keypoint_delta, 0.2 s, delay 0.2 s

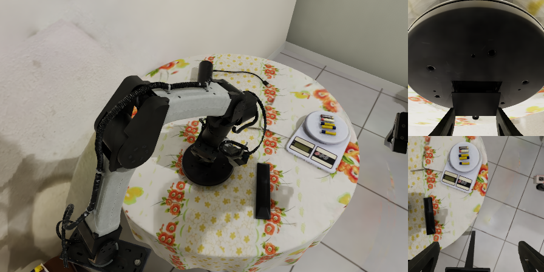R 394 400 294, 12 88 46, 97 1 -26, 93. L -3 650 453, -28 95 12, -38 0 -92, 50. Camera 712, 0 78 62, 100 0 0

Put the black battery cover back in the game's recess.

R500500500496500501504500499 L503508498504500509496501490
